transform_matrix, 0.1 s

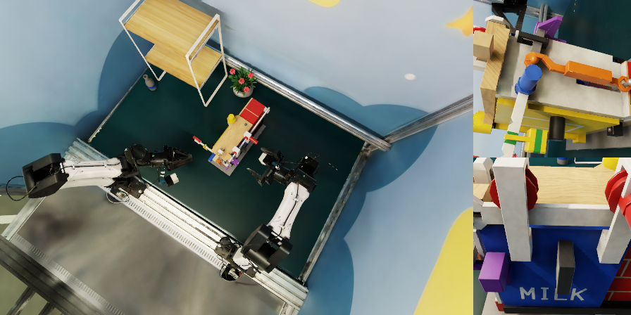R 367 -164 183, 6 94 -34, 100 -5 2, 91. L 236 79 144, 59 -80 -13, -31 -7 -95, 21. Camera 183 -180 1007, 18 11 -98, 53 -84 1
right matrix: 0.000 0.998 0.056 0.367 0.339 -0.052 0.939 -0.164 0.941 0.019 -0.338 0.183; gripper: 0.091
left matrix: -0.746 -0.311 0.589 0.236 -0.599 -0.073 -0.797 0.079 0.291 -0.948 -0.132 0.144; gripper: 0.021

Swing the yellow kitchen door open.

right matrix: 0.016 0.998 0.059 0.374 0.338 -0.061 0.939 -0.170 0.941 0.004 -0.339 0.174; gripper: 0.092
left matrix: -0.912 -0.180 0.368 0.234 -0.373 -0.003 -0.928 0.078 0.168 -0.984 -0.064 0.146; gripper: 0.025
